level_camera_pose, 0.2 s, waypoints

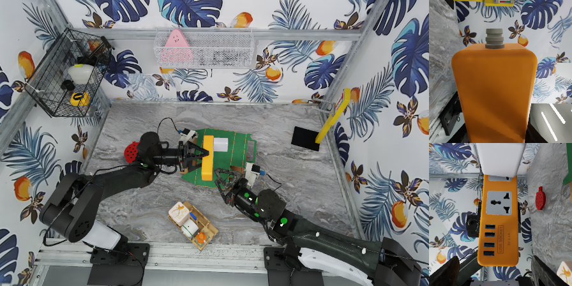R 5 654 313, -75 1 66, 0 100 -1, 77. L -36 660 388, 100 2 -2, 2 -100 3, 49. Camera 903, -1 83 56, 100 1 0
R501664328425501566500600499077 L491665347600502498502400503049

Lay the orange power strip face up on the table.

R499665332425503566502600499078 L491665347600501497501400503038
